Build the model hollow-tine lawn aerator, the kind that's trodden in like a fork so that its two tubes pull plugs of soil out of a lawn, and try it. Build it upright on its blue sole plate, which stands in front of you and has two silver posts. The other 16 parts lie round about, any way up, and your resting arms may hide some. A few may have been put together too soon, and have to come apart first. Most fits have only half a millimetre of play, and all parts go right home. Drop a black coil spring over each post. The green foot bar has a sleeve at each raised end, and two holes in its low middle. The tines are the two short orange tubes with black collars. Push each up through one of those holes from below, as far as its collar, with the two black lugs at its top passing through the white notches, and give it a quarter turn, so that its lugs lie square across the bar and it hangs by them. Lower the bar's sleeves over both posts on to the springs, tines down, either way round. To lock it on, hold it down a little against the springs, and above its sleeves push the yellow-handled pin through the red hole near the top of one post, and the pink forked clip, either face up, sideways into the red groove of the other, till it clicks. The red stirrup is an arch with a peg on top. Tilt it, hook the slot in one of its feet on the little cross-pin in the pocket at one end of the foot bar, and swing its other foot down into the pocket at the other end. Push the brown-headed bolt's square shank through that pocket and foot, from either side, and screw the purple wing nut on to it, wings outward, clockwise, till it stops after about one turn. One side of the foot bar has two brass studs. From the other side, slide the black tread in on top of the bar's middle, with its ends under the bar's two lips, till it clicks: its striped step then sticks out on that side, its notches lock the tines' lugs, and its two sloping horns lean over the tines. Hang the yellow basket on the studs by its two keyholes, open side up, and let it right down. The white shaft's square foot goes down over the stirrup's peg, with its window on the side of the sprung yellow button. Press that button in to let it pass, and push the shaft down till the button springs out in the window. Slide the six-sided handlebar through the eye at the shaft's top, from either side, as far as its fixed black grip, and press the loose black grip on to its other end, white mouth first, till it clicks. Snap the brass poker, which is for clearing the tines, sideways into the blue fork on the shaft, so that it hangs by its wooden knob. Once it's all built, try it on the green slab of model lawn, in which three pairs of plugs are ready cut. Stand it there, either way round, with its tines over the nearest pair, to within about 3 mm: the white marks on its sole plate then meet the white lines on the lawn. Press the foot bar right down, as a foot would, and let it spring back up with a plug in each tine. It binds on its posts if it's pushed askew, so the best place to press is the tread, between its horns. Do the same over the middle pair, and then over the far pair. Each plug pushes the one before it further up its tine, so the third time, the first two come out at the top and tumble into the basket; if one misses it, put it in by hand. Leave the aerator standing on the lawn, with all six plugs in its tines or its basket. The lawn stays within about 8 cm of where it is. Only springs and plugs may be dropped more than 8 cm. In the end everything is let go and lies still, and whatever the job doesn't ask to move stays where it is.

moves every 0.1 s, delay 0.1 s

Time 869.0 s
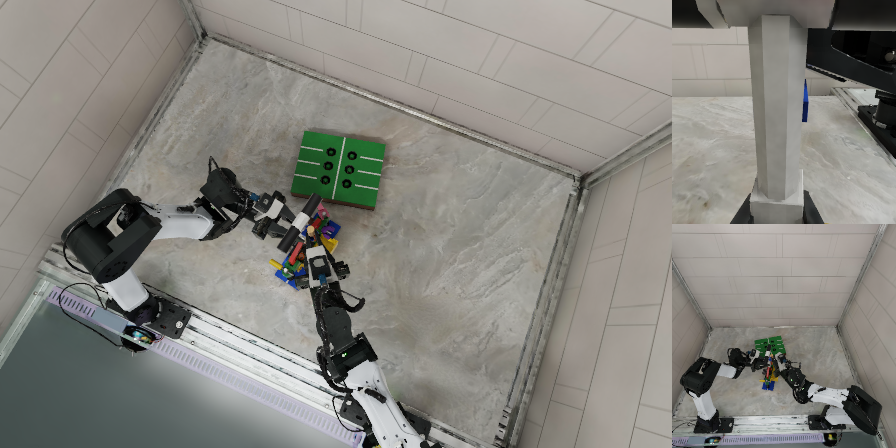C575 R492691297476498597403499476013 L488711299589500454454498411023

R499505498
R498505498
R498505499
R498505499
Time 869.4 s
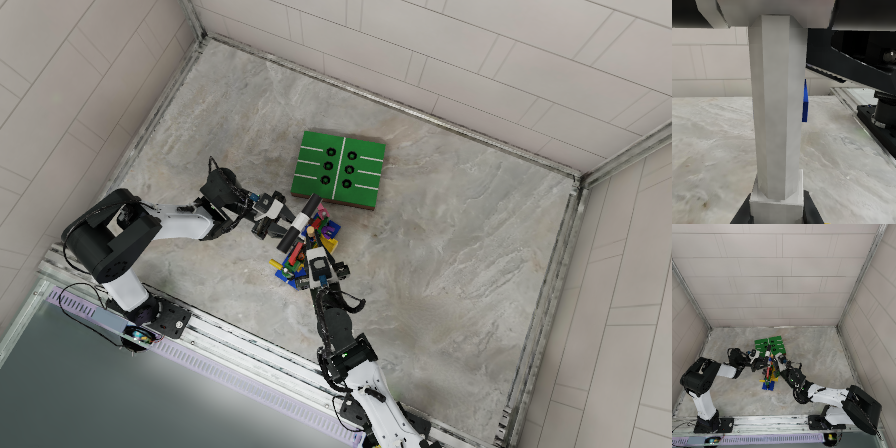C575 R492691296476497597403499475013 L488711299588500453453499412023

R499505499
R500505500
R500504500
R500503500
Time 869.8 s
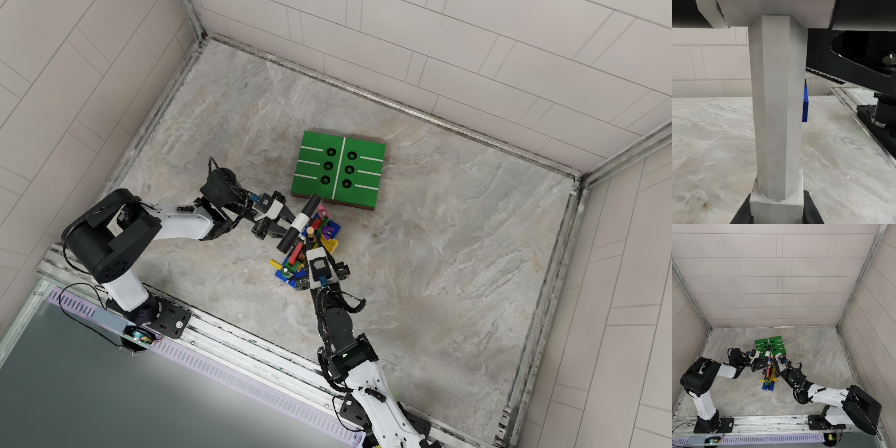C575 R492692296475497597403499475013 L488711299588500453453499412022

R500503500
R501503501
R500503500
R500503500
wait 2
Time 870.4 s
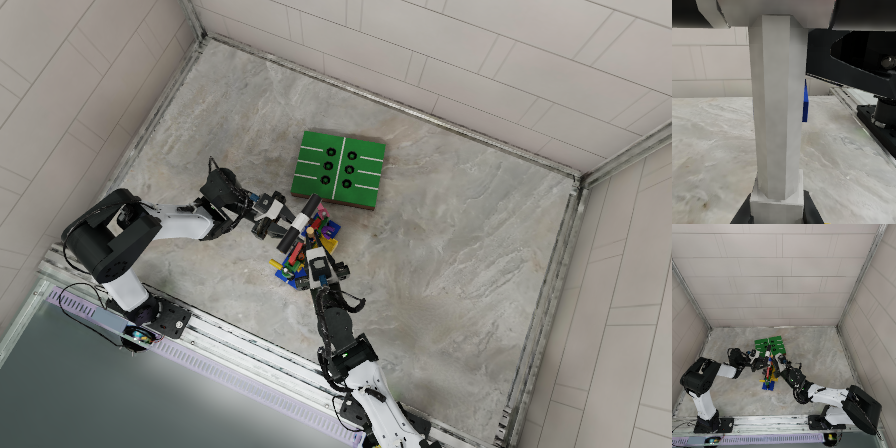C575 R491692296475498597403499475013 L488711299588500453453499412022

hold
R501500500499501500514
R501500500499501500512
R501501500499501499510
R502497501
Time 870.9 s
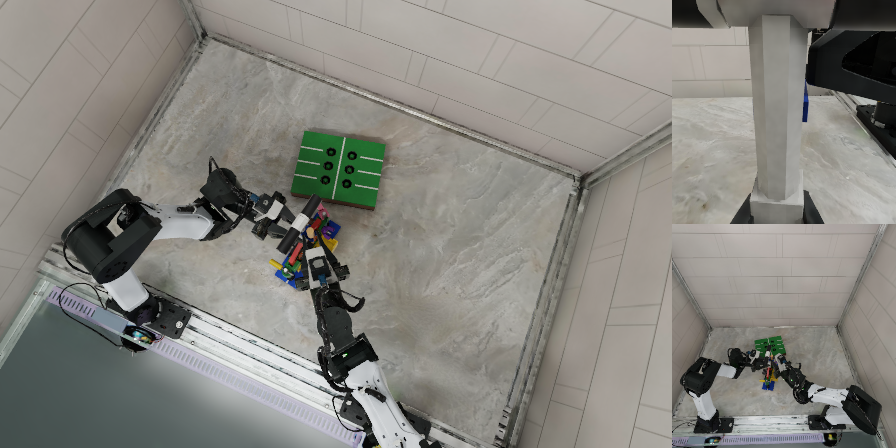C575 R491694296474500597403500474025 L488711299588500453453499412022

R502495501
R502495501
R501495501
R501495500
R501495500
R500495500
R501495500
R501495501
R501495501
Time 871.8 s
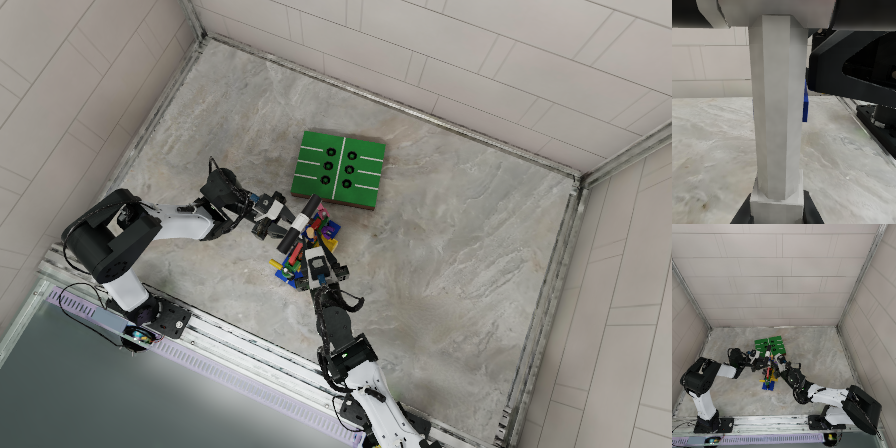C575 R491694296474501597403500474025 L488711299588500453453499412022

R501496500
R501497500
hold
hold
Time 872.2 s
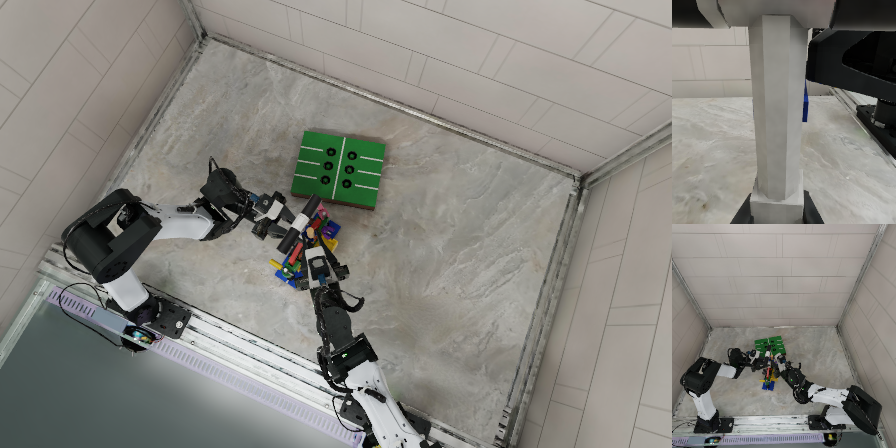C575 R491693296475500597403499475025 L488711299588500453453499412022

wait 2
R502501490501499500500
R505502480501498501500
R511506473500498499500
R515513472498499496500
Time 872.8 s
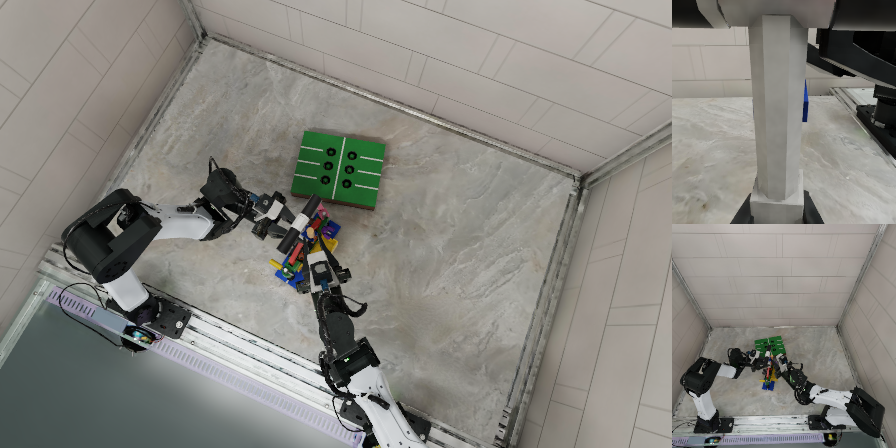C575 R492690293474497597403499474025 L488711299588500453453499412022

R518516482495501492500
R521519490492503489500
R524525501487504487500 L500499501500500500514
R527531508483505485500
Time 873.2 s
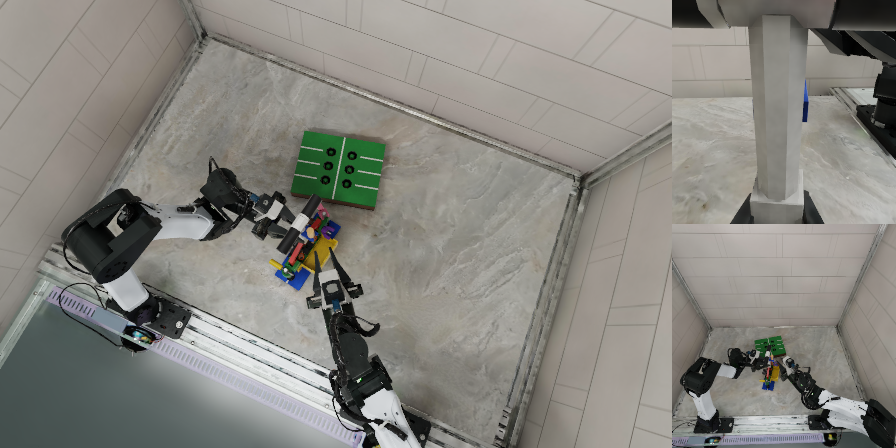C575 R499689287477496597403503477025 L488711299588500453453499412022

R528537513478505484500
R528539514475504484500 L500499500500500500491
R535542512471505485500 L499499500500502500491
R540548509467505486500 L498499500501504500494
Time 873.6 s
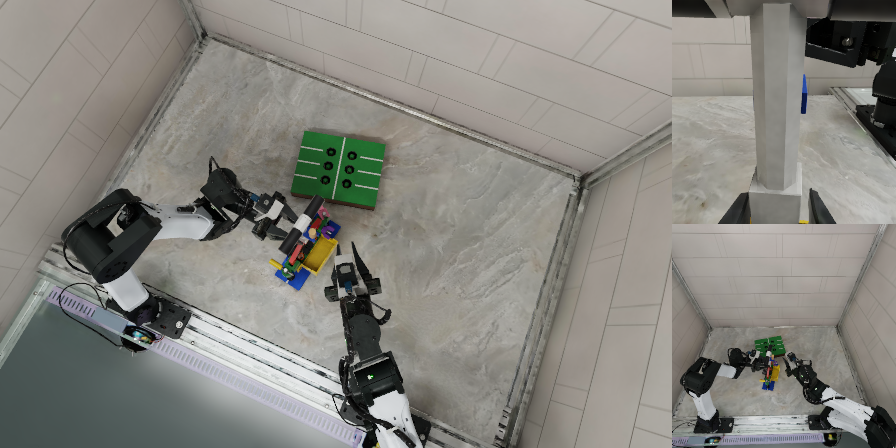C575 R510694291487515598402513485025 L488711299588500453453498412029

R544551501463505489500 L498499501501505499500
R545552493461505492500 L499498500501506499500
R545549482459504496500 L499499501501506499500
R545547474459505499500 L500499502501505499500
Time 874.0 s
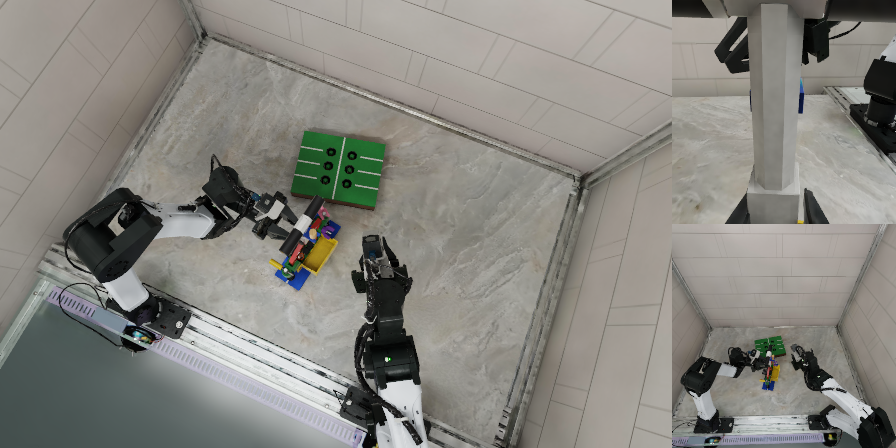C575 R527702295501544590402520492025 L488711298586500450450498414026

R542542464459505504500 L500499502501503499500
R538539456459505507500 L500499503
R533531451462505511500 L499499503
R529525448464506514500 L500500503
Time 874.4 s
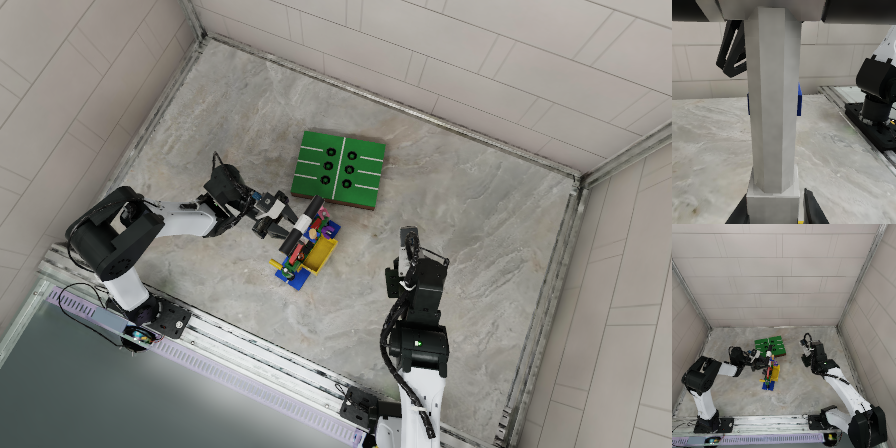C575 R544708288510571570401517497025 L488711298585500447447499415026

R522517453470506515500 L500499503501501499474
R516512458475506515500 L500500503500501499474
R508509469483504513500 L499500502500501500478
R505507478488503511500 L499499502500500500478
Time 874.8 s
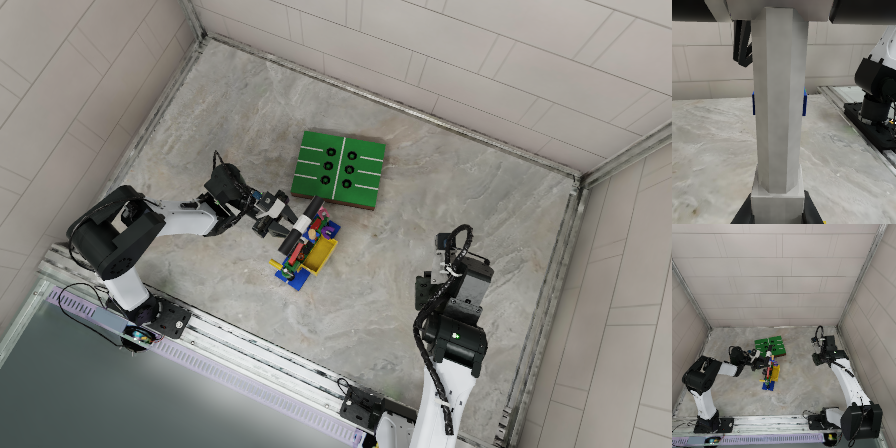C575 R556708277510586550400508506025 L488711299584500446446499416022

R498509486492501508500 L500500502500500500478
R495509491494500507500 L500500501
R493510494495499506500
R494509495496499506500
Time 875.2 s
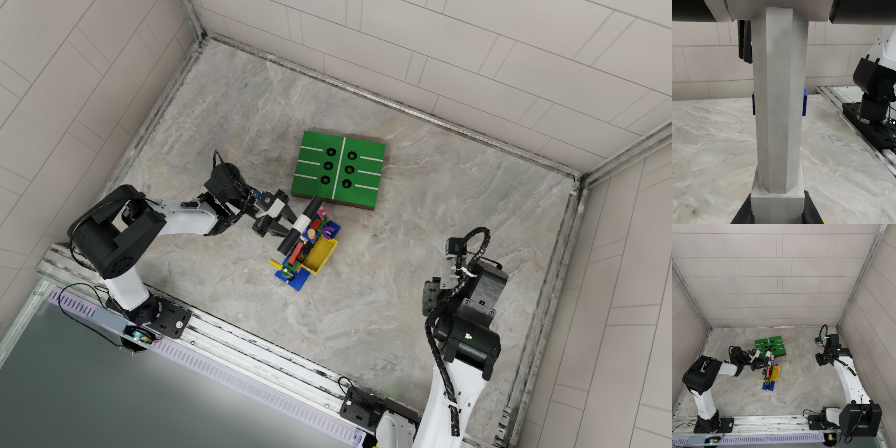C575 R558708274508589545400505508025 L488711299584500446446499416022

R494508496496499505500
R495508497496499505500
R496507498497499504500
R497504498498500503500
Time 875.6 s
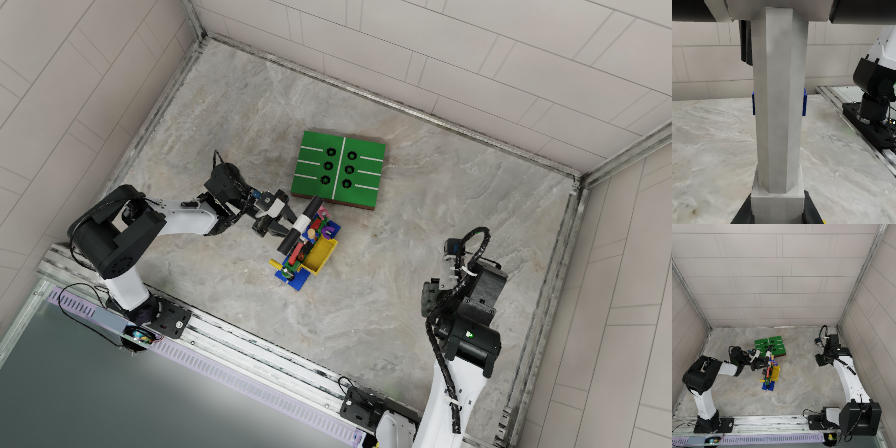C575 R557710273505590543400502507025 L488711299584500446446499416022

R498501499
hold
hold
hold
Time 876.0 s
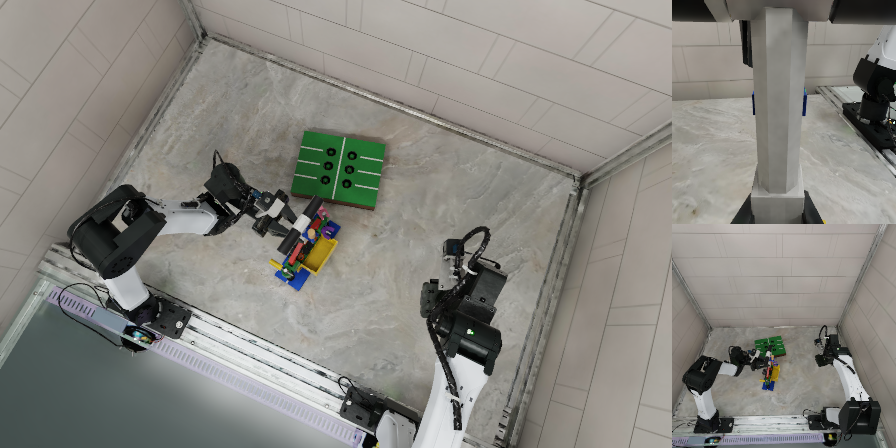C575 R556710272503591542400500507025 L488711299584500446446499416022

hold
L500492500498500502490
L500485500496500504490
L500472500497500503490
L499460499
L499450498
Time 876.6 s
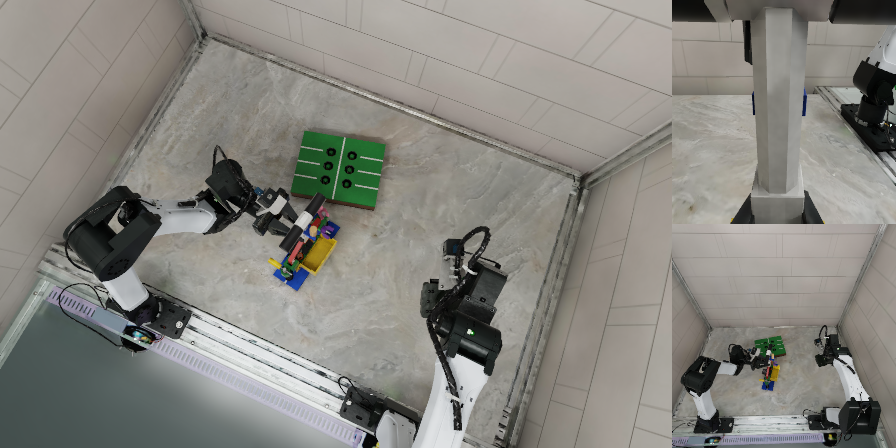C575 R556710272503591542400500507025 L488710299584501446446493416022

L499441497503500497490
L499435498508501492490
L499433498512501488490
L499445497512501488490
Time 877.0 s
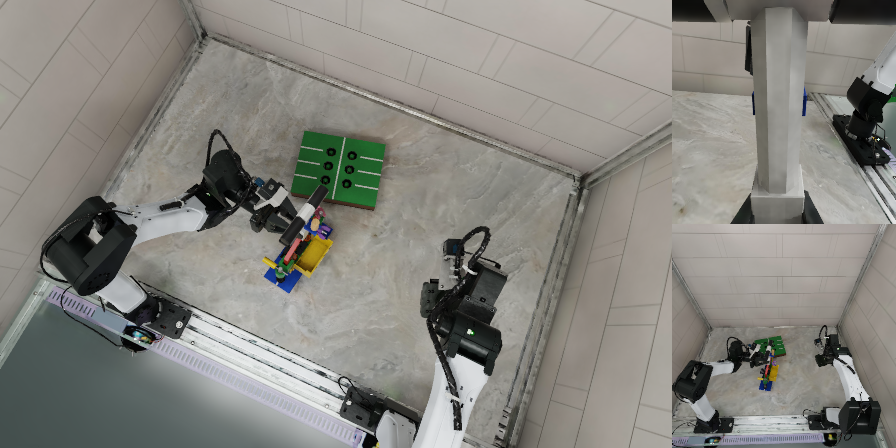C575 R556710272503591542400500507025 L488701300584503446447486416022

L498457496511501489490
L497466495509501491490
L498467496509501491490
L498466496510501490490
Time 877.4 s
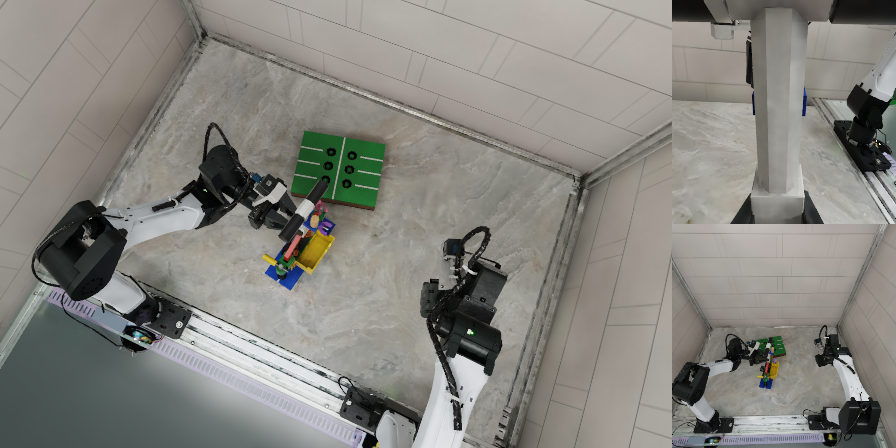C575 R556710272503591542400500507025 L489698300584503446447487416022

L498466496510501490490
L498467496510501490490
L498473496509501491490
L499484497507501493490
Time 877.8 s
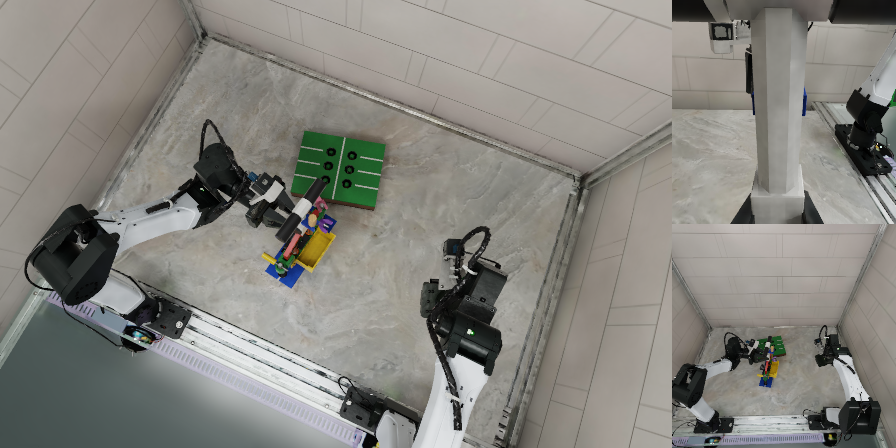C575 R556710272503591542400500507025 L488692300584501446447493416022

L500495498503500497490
L501502500
L501503500
L501504500
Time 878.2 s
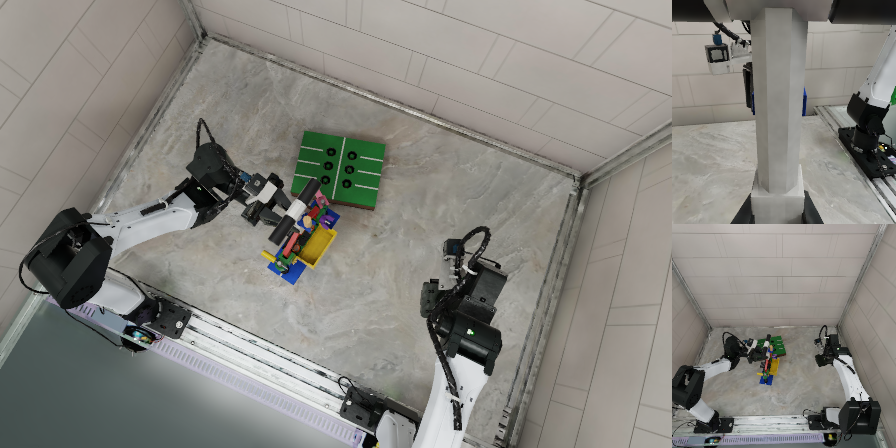C575 R556710272503591542400500507025 L488688299584500446446500416022

L501504501
L501504501
L501503500
L500503500
L500503501
L500503501
L500503500
L506503510499491500490
L511503520499481500490
L511503525499475500490
L509500526500473500490
L507496524501474499490
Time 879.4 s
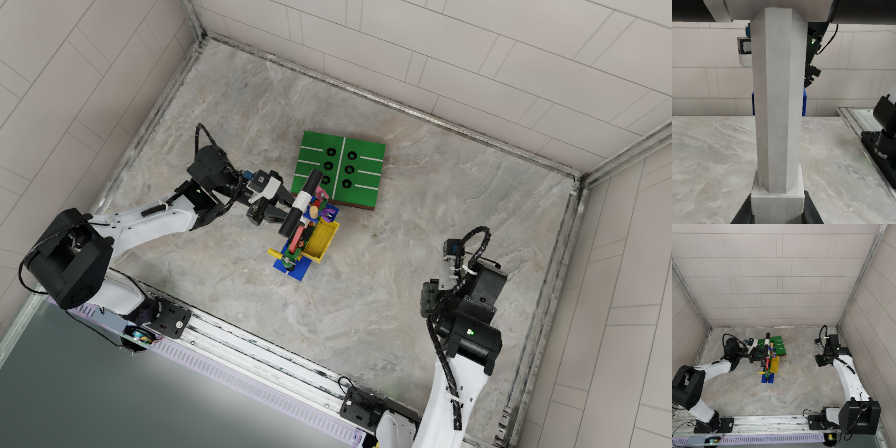C575 R556710272503591542400500508025 L490691304591500459459497409022

L507493522502475498490
L506493520502476498490
L505494520502476498490
L504492520502476497490
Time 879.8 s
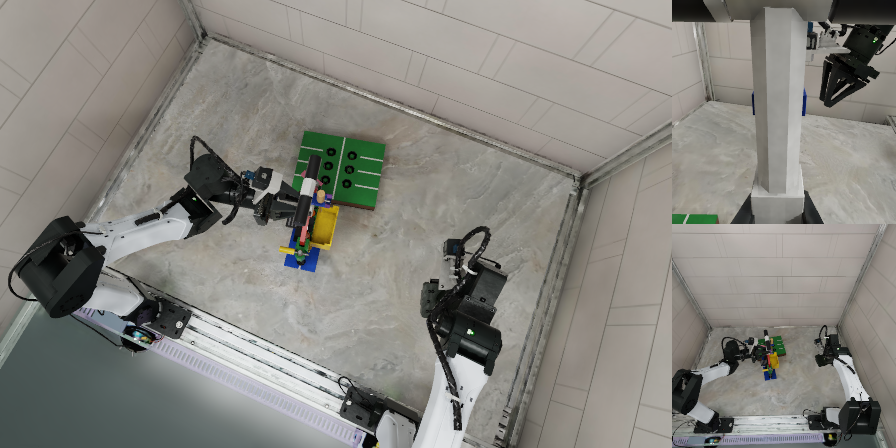C575 R556710272503591542400500508025 L492692310598502483483495402022

L504489521503477497490
L504486521504477496490
L503483520505478495490
L502481519506478494490
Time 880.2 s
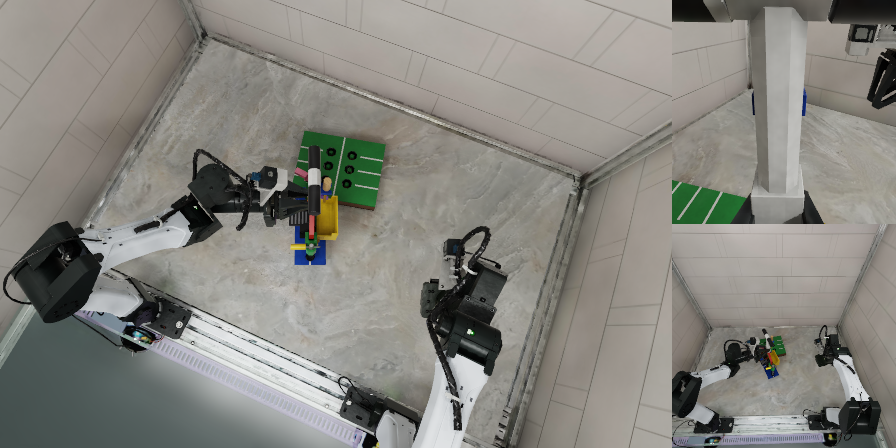C575 R556710272503591542400500508025 L494695316600506505505494400022

L500480519506478494490
L500478518506479493490
L500475518506479493490
L500472518507479492490
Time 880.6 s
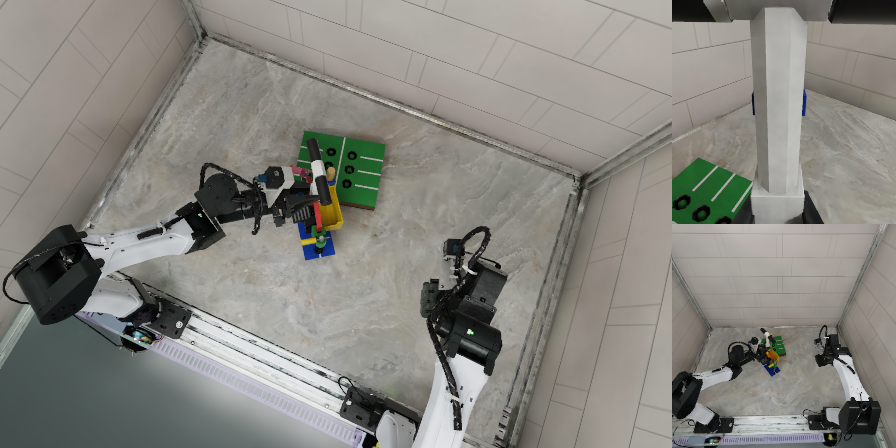C575 R556710272503591542400500508025 L496698320596509525526495404022

L500471518507479492490
L500470519507479491490
L501469519507479491490
L502468521507479491490
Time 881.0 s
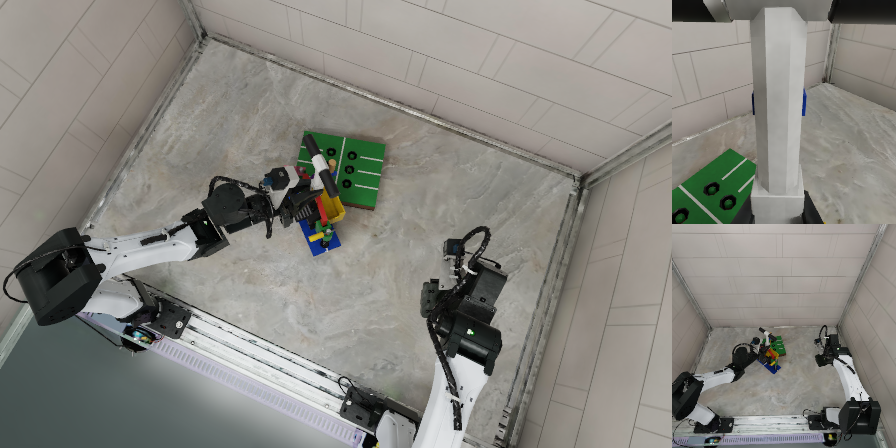C575 R556710272503591542400500508025 L496699324590511543543497410022

L504468522507478491490
L506468524507478490490
L507468524507478490490
L506468523507478490490
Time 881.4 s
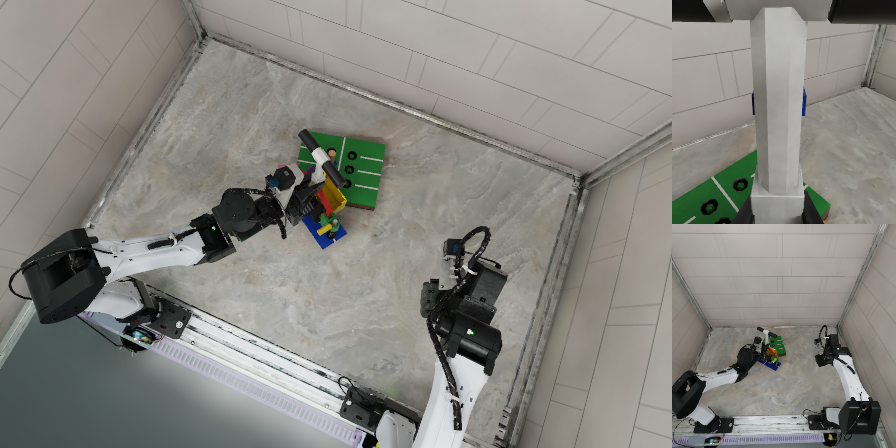C575 R556710272503591542400500508025 L496699328580512559560500420022

L505468523507477490490
L504468522507477490490
L504469521506477490490
L503471521506476491490
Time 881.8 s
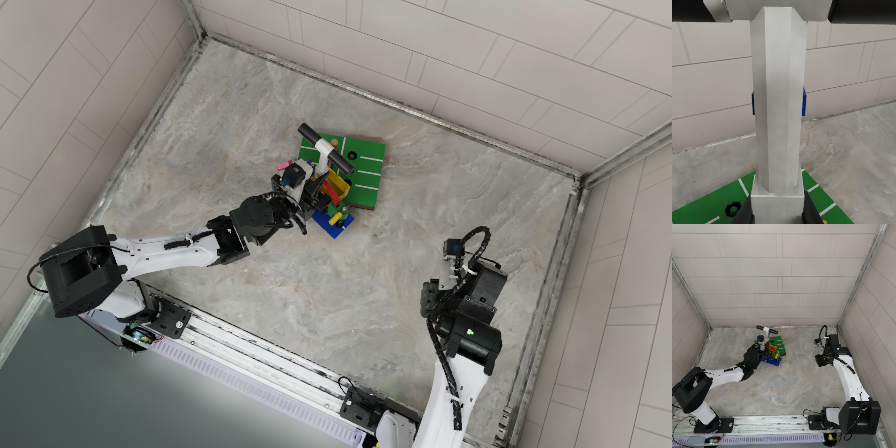C575 R556710272503591542400500508025 L498698333566510574575503433022

L503473521505475491490
L503476520505475492490
L502479520504475493490
L502481520504474493490
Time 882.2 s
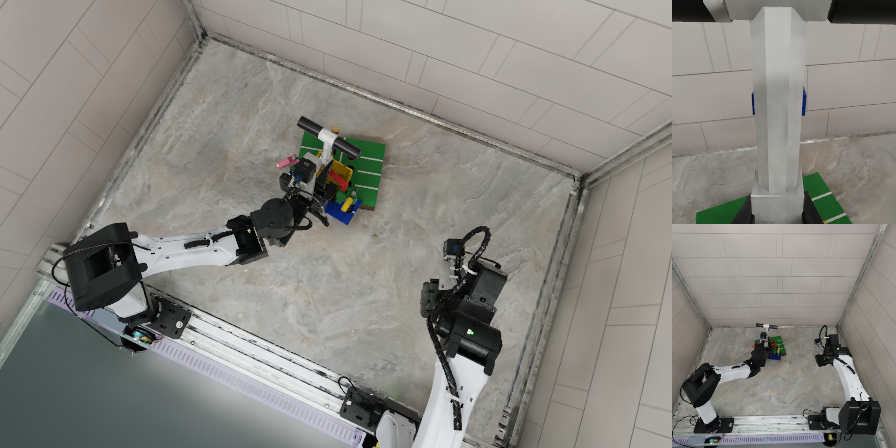C575 R556710272503591542400500508025 L500696338548507587587504451022

L503482520504474493490
L506487516504478492490
L508492513503482492490
L508501509503488494490
